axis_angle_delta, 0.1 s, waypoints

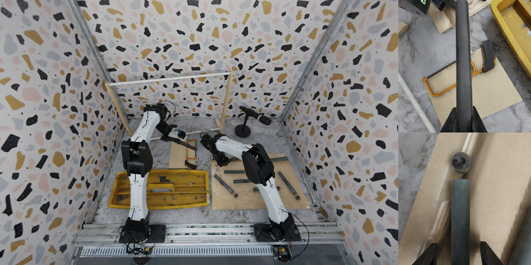R 375 -103 22, 15 -39 -91, -94 -35 0, 46. L 422 165 156, -8 -54 -84, -87 44 -20, 14. Camera -125 66 894, 64 -2 -77, -1 -100 1

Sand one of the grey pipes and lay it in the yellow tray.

right position: 0.0 -0.4 -0.8; rotation: -0.52 0.85 -0.05 1.1; gripper: 4.6
left position: 0.0 0.0 0.2; rotation: -0.36 0.92 0.16 0.3; gripper: 0.0
